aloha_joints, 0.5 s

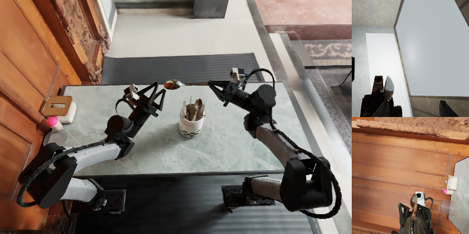R joints 5 72 41 42 -54 92, 337 -145 331, 51 85 11, 15 3 -99, 5. L joints -40 81 33 74 2 -98, 306 43 347, 66 -61 43, -23 38 90, 56. Camera -132 10 892, 51 -3 -86, -4 -100 1
[-0.703, 1.420, 0.573, 1.289, 0.039, -1.711, 0.60, 0.091, 1.262, 0.711, 0.728, -0.936, 1.602, 0.05]

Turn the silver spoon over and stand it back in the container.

[-0.711, 1.469, 0.614, 1.235, 0.025, -1.706, 0.60, 0.090, 1.247, 0.722, 0.749, -0.928, 1.599, 0.00]
